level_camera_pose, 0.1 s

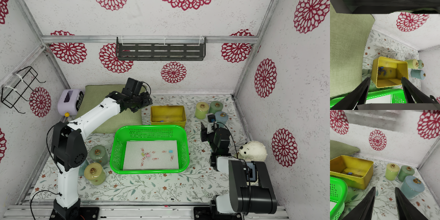R 214 701 533, -14 20 97, 98 -12 17, 40. L -101 655 636, 32 70 64, 87 -48 10, 69. Camera 861, 0 75 67, 100 -1 0
R553675383486520597598488517040 L475664409532570564587452510069

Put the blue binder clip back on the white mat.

R549669383474539588590477536039 L454658404522574563590460516070
